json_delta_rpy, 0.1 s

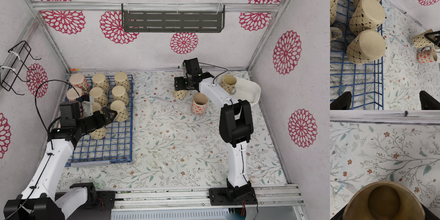R 541 -117 117, 56 24 -79, 17 -97 -17, 77. L 312 233 186, 63 -47 -62, 2 -79 61, 91. Camera -104 0 913, 52 -2 -85, -3 -100 1

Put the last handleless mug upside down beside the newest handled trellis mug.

{"right": {"position": {"x": -8.2, "y": 4.5, "z": 2.7}, "rotation": {"roll": 3.6, "pitch": 0.7, "yaw": -0.3}, "grip": 0.39}, "left": {"position": {"x": 1.6, "y": -5.6, "z": 3.7}, "rotation": {"roll": -2.5, "pitch": -0.6, "yaw": -0.5}, "grip": 1.00}}
